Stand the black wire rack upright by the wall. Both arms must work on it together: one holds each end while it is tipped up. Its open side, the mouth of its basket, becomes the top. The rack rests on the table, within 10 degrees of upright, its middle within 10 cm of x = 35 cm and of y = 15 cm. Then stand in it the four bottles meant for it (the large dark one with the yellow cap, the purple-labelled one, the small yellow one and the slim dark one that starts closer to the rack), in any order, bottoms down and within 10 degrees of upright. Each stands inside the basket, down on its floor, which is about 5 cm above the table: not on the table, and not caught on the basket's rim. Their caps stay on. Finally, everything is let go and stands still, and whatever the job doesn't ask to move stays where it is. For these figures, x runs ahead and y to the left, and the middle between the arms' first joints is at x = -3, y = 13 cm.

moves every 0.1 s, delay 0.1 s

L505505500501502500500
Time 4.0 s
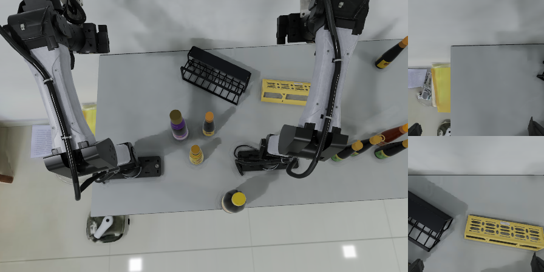C574 R560657368498588548600499506092 L424652361498585552600500504092

L510510500502503500500
L523523500504507500484
L535531498507512500484
L544542495508515499479
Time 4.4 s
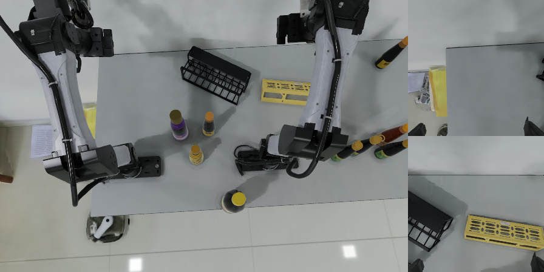C574 R560657368498588548600499506092 L427657363500585553600500500084

L548548494509516498486
L549552493509516497479
L548554492509515497485
L547556492508514496479
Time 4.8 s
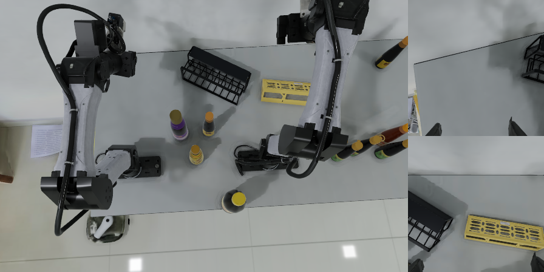C574 R560657368498588548600499506092 L444675362513576563598501479053

L546558492507513496486
L544560494506512496493
L543562496505511497500
L539560501504509498500
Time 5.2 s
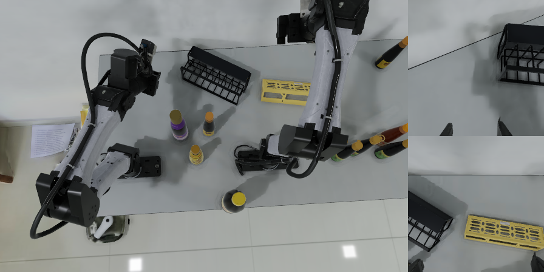C574 R560657368498588548600499506092 L461694361529567568592500461036

L536560505502507498500
L527554512499503500500
L521548518497501501500
L513533517497500501500
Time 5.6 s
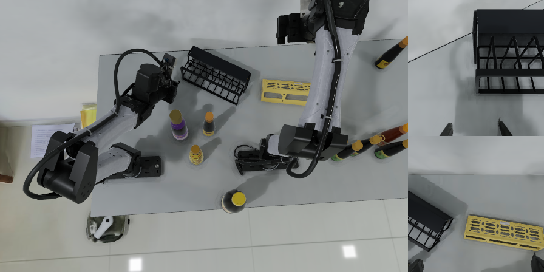C574 R560657368498588548600499506092 L474712366537562569588500453036

L508522512
L506507507
L505499505
L505494504
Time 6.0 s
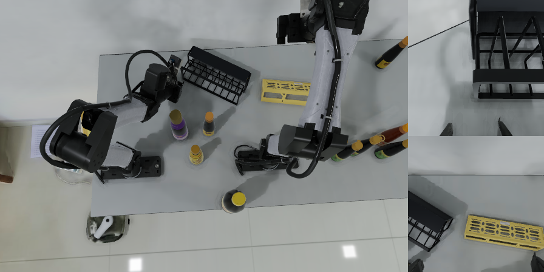C574 R560657368498588548600499506092 L475721369536566566588499453036

L505494505
L505494504
L504494504
L503495504
L503495504
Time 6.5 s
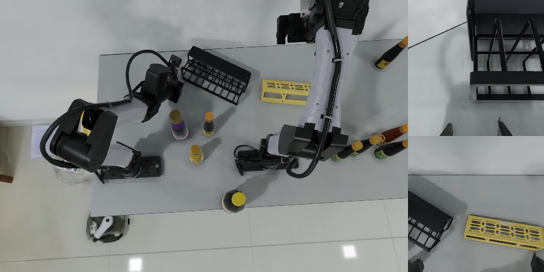C574 R560657368498588548600499506092 L476721369536565567588499453036

L502496504
L502497503
hold
hold
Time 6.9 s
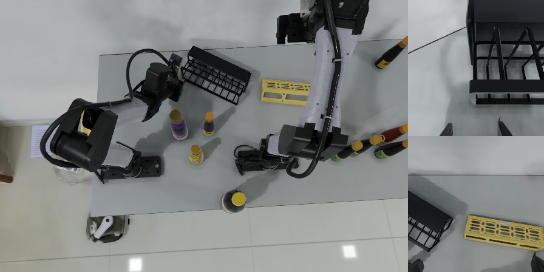C574 R560657368498588548600499506092 L477720370537564567588499453036

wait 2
L502502506
L505503513
L509512521
L512520526
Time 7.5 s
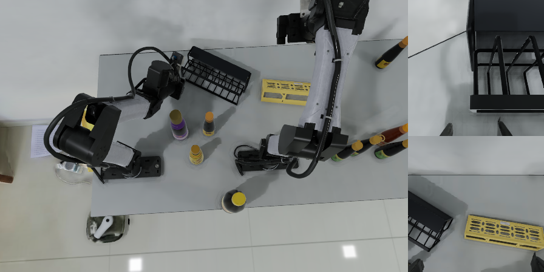C574 R560657368498588548600499506092 L478720373537563568588499453036

L509522520
L506518512
L502508506
R500500500500500501500 L501503503
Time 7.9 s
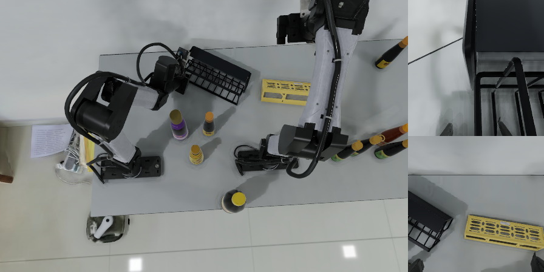C574 R560657368498588548600499506092 L481726380536564568588499453036

L500501500500500500463
L500501500500500500463
L500501500500500500487
hold
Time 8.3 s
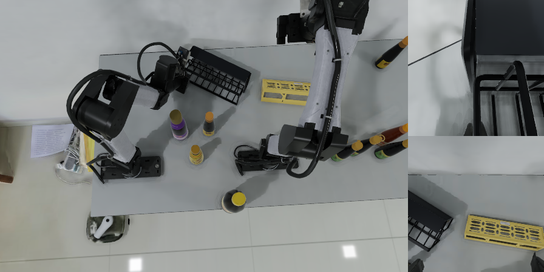C574 R560657368498588548600499506092 L482726380537564568588499453003

L499496499499500501500
L498491499498499502500
R494506498501501501495 L492487499497493502498
R489513496502502501495 L486484497497488501498
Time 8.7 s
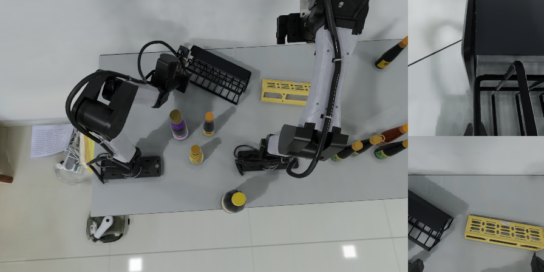C574 R560657368498588548600499506091 L482726380535566566589499454003

R476528491505505501483 L478486496499479501498
R465537486507507500485 L472489497502472500498
R461549480509511500475 L471497498505472499498
R464556480510514499482 L471504497506473498498
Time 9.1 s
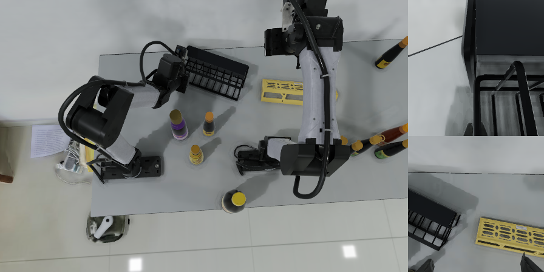C574 R549669366495585552600501508069 L478725378523569568595500468003

R470563480512517499475 L477508497506481499498
R476564482514518499483 L483511497505487499498
R481565484515519499489 L488509496502492500498
R483564487517520499500 L490507494500494500498
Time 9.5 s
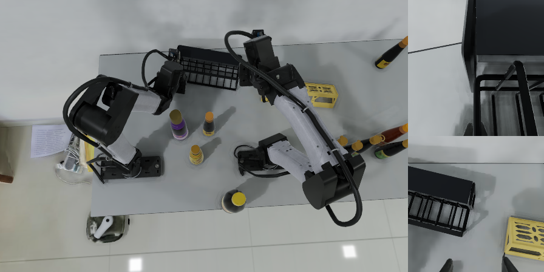C574 R533692359496579561600500506039 L474726379513564576599500484003

R487557491517519498500 L490505495500496501498
R492550494516519498500 L490505495499496501498
R502534506514517499500 L491505495499497502498
R509523515511514499500 L491505495499497502498
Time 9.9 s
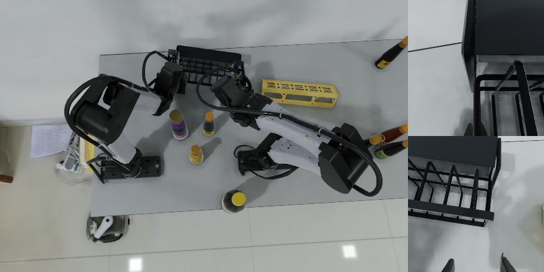C574 R524715355503571570600498497037 L473726379512563577599499485003

R511512519508510499500 L491505495499497502498
R511510518505506498500 L492505495499498502498
R511505512503504497500 L494505495
R508501505502501496500 L495505495
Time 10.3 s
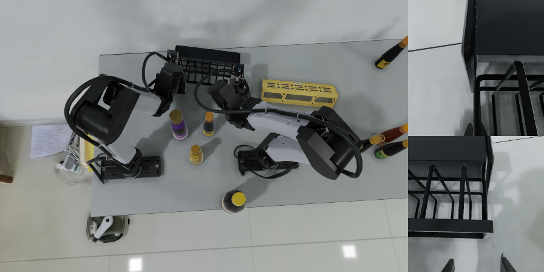C574 R524721360508566574599501488037 L473726379511562577599499487003

R504499502502500497500 L496505495
R503498502502501498500 L498504496
R503498502502501498500 L499504497
R503497502502501498500 L499504497
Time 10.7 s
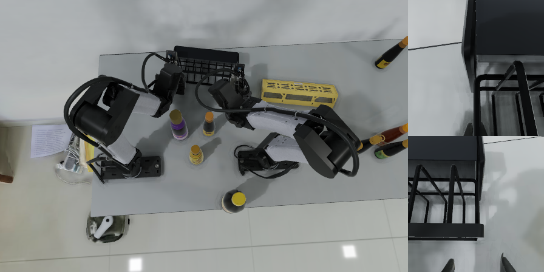C574 R525721360509566574599499489037 L472726378510562578599499488003

R503497502502501499500 L499504498
R503497502 L500503498
R503498502 L500503498
R503498501 L500503498
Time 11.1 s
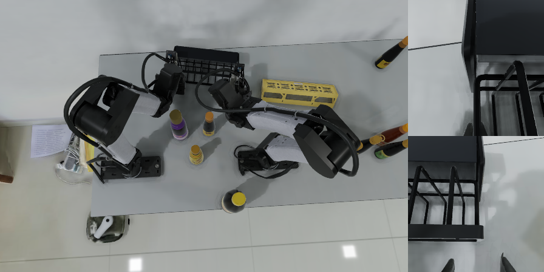C574 R525721361509566575599499489037 L472726378510562578599499488003

R502499500 L500503498
L500503498
L500502498
L500502498
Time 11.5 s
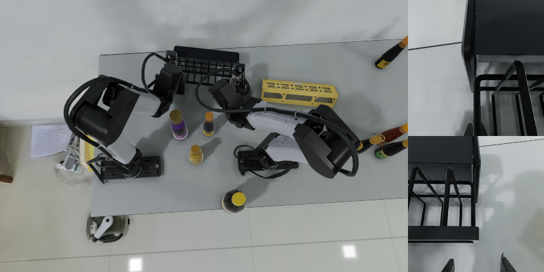C574 R526721361511565575599498488037 L472726378510562578599499488003

L499502499
L499502499
L500502499
L500502499
L500502499
R499503506
R498506512 L500501500
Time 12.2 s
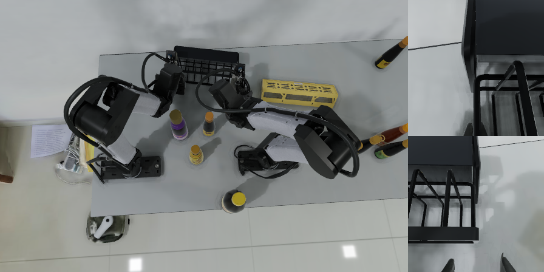C574 R526720361510564576599499487037 L472726378510562578599499488003

R499517520
R499526525497498498500
R500527519496496497500
R499523511495495497500
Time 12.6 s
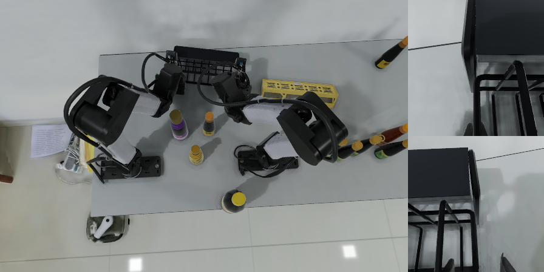C574 R527724369512562578599501484037 L472726378510562578599499488003

R497514505496496498500
R496509502496496499500
R495505501497497500469
R495503501498497501469
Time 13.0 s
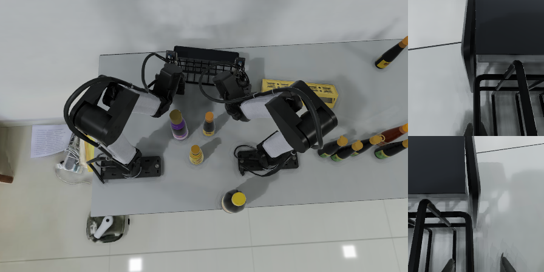C574 R528728371513563576599498485028 L472726378510562578599499488003

R494503501498497501487
R498503501
R498503501
R498502501
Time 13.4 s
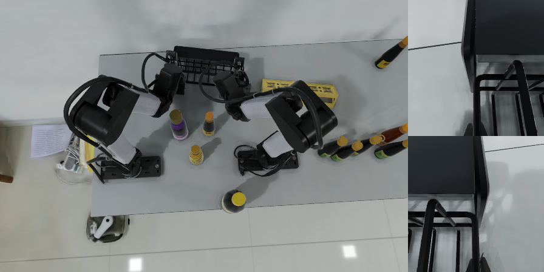C574 R527728371511564576599499487002 L472726378510562578599499488003

R498502501
R498502501
R498498500500499500500 L500495498496500501498
R498493499502499500500 L500489497491500501498
R498483498505500499500 L500478496484500502498
R499476496508500499500 L502470496478501502498
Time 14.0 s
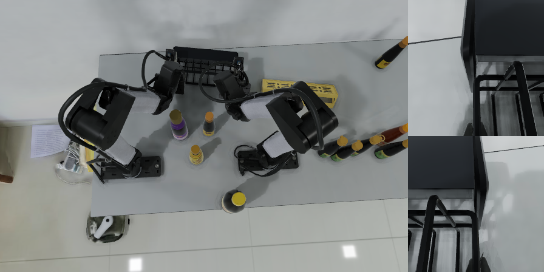C574 R526727371509564577599499489003 L471725377507569572600500491003

R500473495511501498500 L502468496473502502498
R502472495514501498500 L505468497472502501497
R506474494515502497500 L507472498473503500497
R509476495515503496500 L510476499475503498497
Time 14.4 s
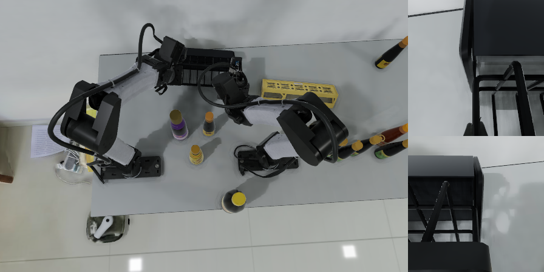C574 R523721369505558582600501493003 L468717372500591541600503495003

R509481495512503496500 L510481500482502497497
R509485495510503495500 L509484500488501496497
R508488494507502495496 L508488499494500496497
R507489494505501495500 L507489498499500496497
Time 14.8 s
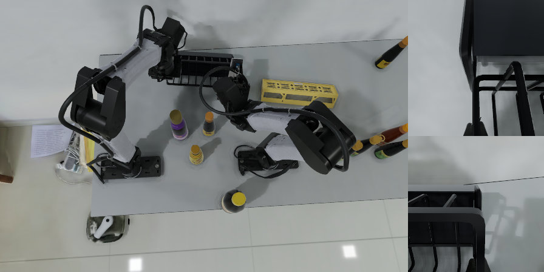C574 R522716368503549587600502495002 L467714369497598518600504496003

R507487495504500495500 L506493498501499496508
R505485496505500495498 L505495496502497496500
R503483498500499496498 L503494496503496496500
R501482501496498497498 L501493498504495497500
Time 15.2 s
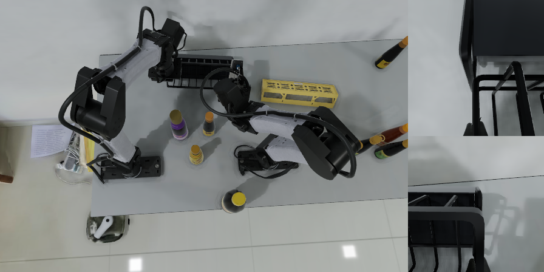C574 R523715366502551586600501497002 L468715366499599514600501496003

R498479506485498499498 L499486504506495499500
R495478510475497500498 L497482508507494500500
R492480514468497502498 L496482513507493500500
R491484516464497503498 L494482517508492501500
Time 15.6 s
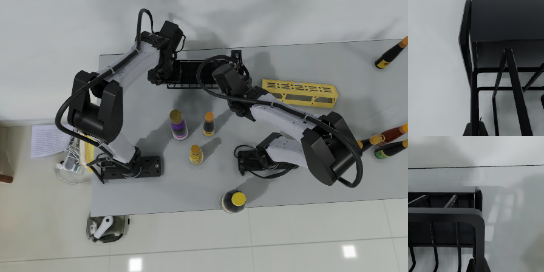C574 R523712366503572570600496500002 L468714364501599513600499497004

R490489518464497503498 L494485521509492501500
R489491521467497503498 L494487524509492501500
R489493521477497503498 L493491525509493501500
R490494521485497503498 L494493525509493501500
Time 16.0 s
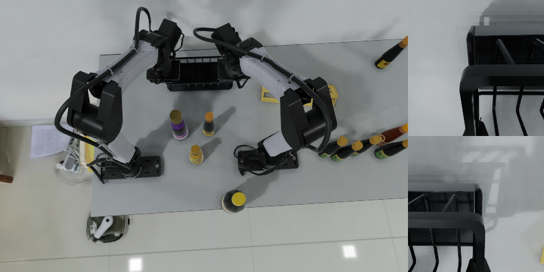C574 R522711368503596528600496503002 L467713365501599514600499501004

R493496516494499503498 L496495523509495502500
R494498514499500503498 L496497520508496502500
R495500510502501503498 L497498518507496502500
R495501510503501502498 L497498517507497502500
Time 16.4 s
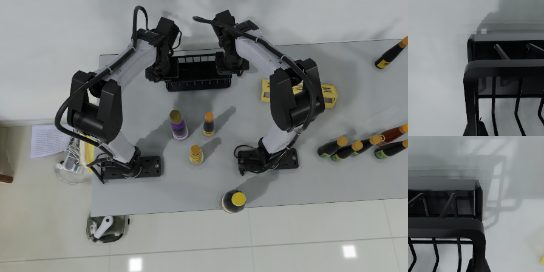C574 R521713371501599517600498507002 L466713367501599515600498504003

R495502509503501501509 L497499516506497502500
R496502508503501501500 L498499515506497502500
R497501506503501501500 L499499514505497502500
R497500505503501501500 L499499514505498501500
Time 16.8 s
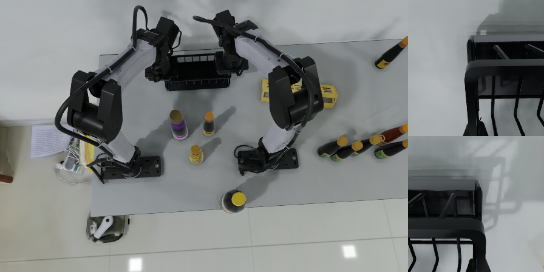C574 R520714372500599517600499507002 L465713367500599517600499504003

R498499505503501501500 L499499514505498501500
R498499505503501501500 L499499513505498501500
R498499505503501501500 L499499513505498501500
R498500504503501500500 L499499513505498501500
R498499504503501500500 L499499513505498501500
R498500503 L500499513505498501500
R498500503 L500499513505498501500
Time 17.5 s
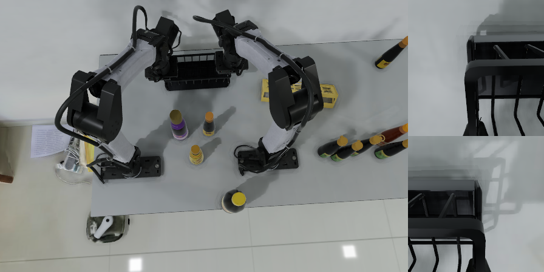C574 R520714372500598517600499507002 L465713368500599517600499505003

R499500503 L500499513505498501500
R499500503 L500499513505498501500
R499500502 L500499512504498501500
R499500502 L500499512504498501500
R499500502 L500499512504498501500
R499500502 L500499512504498501500
R500500502 L500499512504498501500
L500499512504498501500
L501499512504498501500
L501499511504498501500
L500499512504498501500
L500499512504498501500
R500500501 L500499506504499501500
R500500500 L500500500503499501500
R501500500501501500521 L500500500503499501520
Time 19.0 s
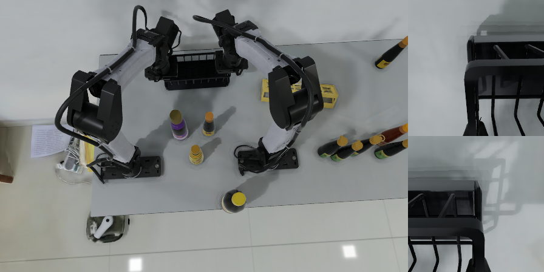C574 R520714373499598518600499507002 L465713368499598518600500505003

R501500500500501500521 L499500501502499501520
R502501495498501499512 L502496505502498499512
R502501494 L506491509504498497500
R502493496 L508481511504497496500
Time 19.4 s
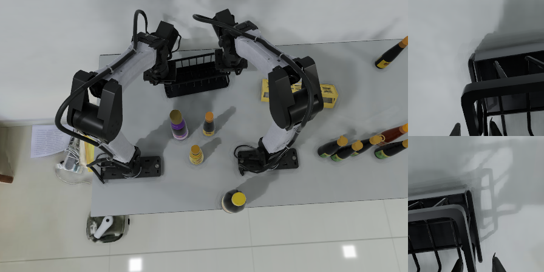C574 R519714374499598521600500506023 L463715366496599515600504503023

R501485498498499499500 L508473513504497496500
R499465503 L508456514506497495500
R495446511503498502500 L508443516508498495500
R491437502508493503507 L504436499514502494500
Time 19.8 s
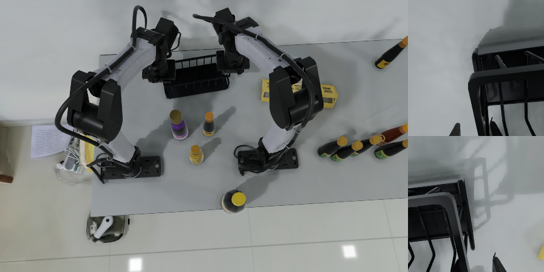C574 R521710371503599514600497505023 L462711364494599511600506502023

R489436488510488504507 L500432482520505493500
R489440466513482504512 L494444461523509493500
R484443456516477506509 L491463446522511495500
R484455444515474506512 L490485447518510496500
